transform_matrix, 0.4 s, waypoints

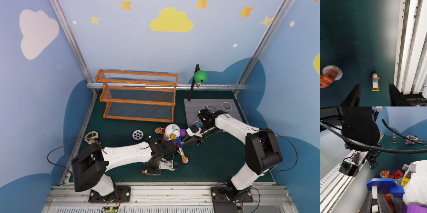R 200 -60 185, -36 87 -34, 92 38 0, 6. L 108 85 71, 0 -1 -100, -100 6 0, 44. Camera -138 74 882, 64 -2 -77, 0 -100 2
right matrix: -0.131 0.925 -0.357 0.200 0.315 0.380 0.869 -0.060 0.940 0.001 -0.341 0.185; gripper: 0.006
left matrix: -0.057 -0.998 -0.005 0.108 -0.998 0.057 -0.008 0.085 0.008 0.004 -1.000 0.071; gripper: 0.044

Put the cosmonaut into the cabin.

right gripper: 0.000
left matrix: -0.056 -0.998 0.013 0.108 -0.991 0.057 0.123 0.115 -0.123 -0.005 -0.992 0.062; gripper: 0.045
